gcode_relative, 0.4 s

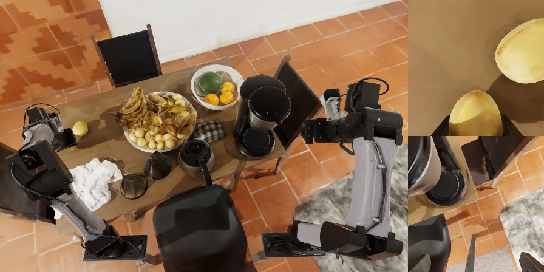R 274 -351 302, 45 2 -89, 1 -100 -2, 92. L 395 556 45, 34 13 -93, 40 -92 2, 46. Camera -103 4 934, 51 -1 -86, -2 -100 0

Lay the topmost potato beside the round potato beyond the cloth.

T2 G91 G1 X1.0 Y-0.1 Z-7.9 A-0.1 B0.3 C0.1 S0.5
